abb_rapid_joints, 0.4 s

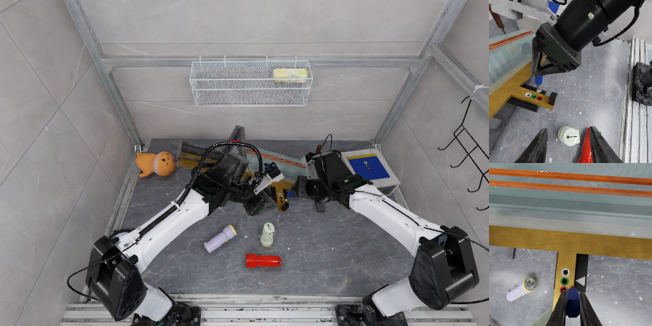R joints 24 87 66 -29 -12 28, 360 -104 178, 48 44 -76, 12 -89 -44, 15. L joints -38 86 75 -36 29 16, 271 -8 253, 17 -76 -63, -93 -33 15, 44. Camera -114 72 896, 63 0 -77, -1 -100 0
T_ROB_R: MoveAbsJ [24.2,87.3,66.2,-28.9,-12.2,27.9], vmax, fine, tool0;
T_ROB_R: g_MoveTo 15.0;
T_ROB_L: MoveAbsJ [-38.0,85.7,75.4,-35.9,28.6,16.4], vmax, fine, tool0;
T_ROB_L: g_MoveTo 43.8;

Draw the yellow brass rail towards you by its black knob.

T_ROB_R: MoveAbsJ [28.9,87.4,66.3,-27.0,-4.6,35.8], vmax, fine, tool0;
T_ROB_R: g_MoveTo 0.0;
T_ROB_L: MoveAbsJ [-31.6,78.6,76.9,-37.9,35.5,-2.0], vmax, fine, tool0;
T_ROB_L: g_MoveTo 44.3;
